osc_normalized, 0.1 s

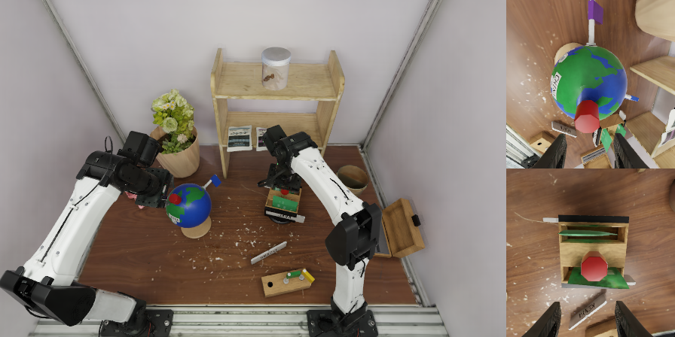R 363 -141 198, 22 -4 -97, -25 -97 -1, 51. L 284 206 272, 34 -18 -92, 91 -17 37, 47. Camera -125 -42 883, 64 0 -77, 0 -100 0

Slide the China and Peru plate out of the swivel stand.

[0.020, -0.003, -0.007, 0.000, 0.003, -0.003, -0.10, 0.000, 0.000, 0.000, 0.000, 0.000, 0.000, -0.02]
